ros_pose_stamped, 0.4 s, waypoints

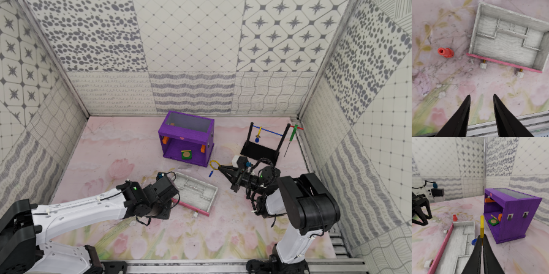R 317 -123 158, 48 88 -1, 88 -48 0, 4. L 189 96 97, 31 -9 -95, -17 -99 4, 39. Camera -117 -56 884, 63 -1 -78, -1 -100 1
right_pose: {position: {x: 0.3172, y: -0.1232, z: 0.1584}, orientation: {x: -0.612, y: -0.364, z: -0.605, w: 0.356}}
right_gripper: {position: 0.0040}
left_pose: {position: {x: 0.1887, y: 0.0962, z: 0.0972}, orientation: {x: 0.983, y: -0.078, z: 0.161, w: 0.034}}
left_gripper: {position: 0.0390}

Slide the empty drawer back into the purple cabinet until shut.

right_pose: {position: {x: 0.3311, y: -0.1837, z: 0.1572}, orientation: {x: -0.665, y: -0.295, z: -0.618, w: 0.298}}
right_gripper: {position: 0.0000}
left_pose: {position: {x: 0.1896, y: 0.0952, z: 0.0977}, orientation: {x: 0.954, y: -0.108, z: 0.273, w: 0.066}}
left_gripper: {position: 0.0404}
